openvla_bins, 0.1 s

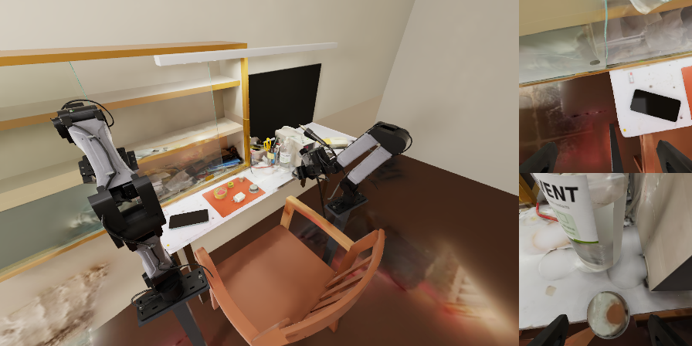R 217 -11 1126, -47 6 88, 84 -28 47, 74. L -447 7 646, -25 48 84, 86 -30 42, 90. Camera 689, 0 -81 -58

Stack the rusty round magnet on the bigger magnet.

128 130 130 125 130 126 202 128 128 128 128 128 128 251
